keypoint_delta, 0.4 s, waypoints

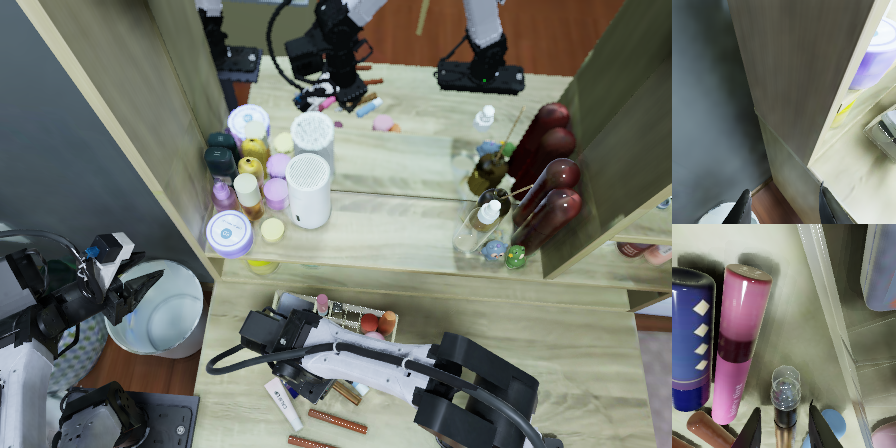R -8 876 89, 12 99 -7, 57 -1 82, 29. L -296 748 246, 62 48 63, 72 -1 -70, 41. Camera 896, 1 92 40, 100 -1 0

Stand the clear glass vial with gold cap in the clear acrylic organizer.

R499504500507500502501500495 L500500500497500503504500497
